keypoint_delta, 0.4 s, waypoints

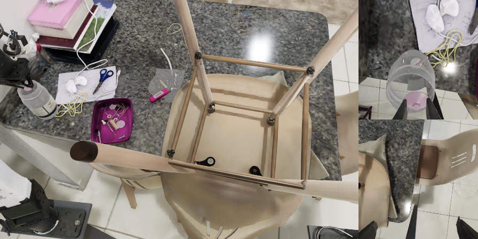R 471 392 320, 3 87 50, 100 1 -9, 92. L -482 549 485, 2 98 18, 100 -1 -6, 20. Camera 707, -4 84 54, 100 5 0

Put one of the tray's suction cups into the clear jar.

R500500500 L499508500496501501505501501
